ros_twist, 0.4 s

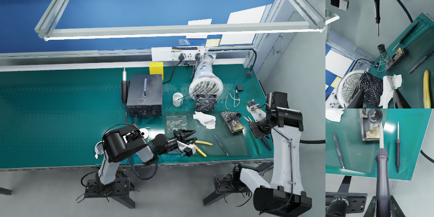R 172 -381 236, 29 -21 -94, 23 -93 28, 18. L 200 -114 140, 35 -94 1, -53 -20 -83, 40. Camera -174 37 943, 56 0 -83, -3 -100 -1

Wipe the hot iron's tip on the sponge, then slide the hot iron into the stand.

right_twist: {linear: {x: 0.023, y: 0.003, z: -0.010}, angular: {x: 0.01, y: 0.06, z: 0.05}}
right_gripper: {position: 0.000}
left_twist: {linear: {x: 0.000, y: 0.000, z: 0.000}, angular: {x: 0.00, y: 0.00, z: 0.00}}
left_gripper: {position: 0.040}
